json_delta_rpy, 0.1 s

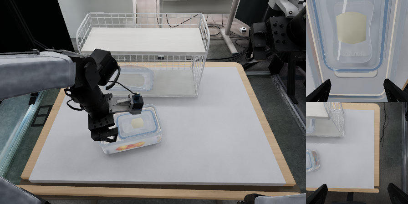R 277 -272 305, 46 1 -89, 3 -100 1, 95. L 260 107 69, 7 -14 -99, -97 -24 -4, 85. Camera -68 -27 556, 66 2 -75, 1 -100 -1

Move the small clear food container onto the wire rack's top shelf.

{"left": {"position": {"x": 0.5, "y": 0.1, "z": -3.9}, "rotation": {"roll": 0.2, "pitch": 0.6, "yaw": 0.0}}}
